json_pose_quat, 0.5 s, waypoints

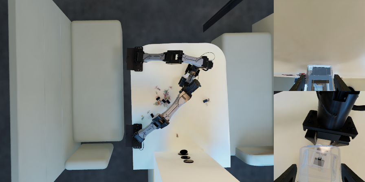R 367 146 132, 18 52 -83, 94 -34 -1, 71. L 395 182 29, -29 -48 -83, 87 -50 -1, 47. Camera -43 46 2005, 2 0 -100, 100 1 2
{"right": {"position": [0.367, 0.146, 0.132], "rotation": [0.170, -0.784, -0.549, -0.233], "gripper": 0.071}, "left": {"position": [0.395, 0.182, 0.029], "rotation": [0.142, 0.826, 0.482, -0.256], "gripper": 0.047}}

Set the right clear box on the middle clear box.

{"right": {"position": [0.354, 0.111, 0.226], "rotation": [0.176, -0.775, -0.548, -0.260], "gripper": 0.084}, "left": {"position": [0.414, 0.196, 0.064], "rotation": [0.130, 0.842, 0.485, -0.197], "gripper": 0.074}}
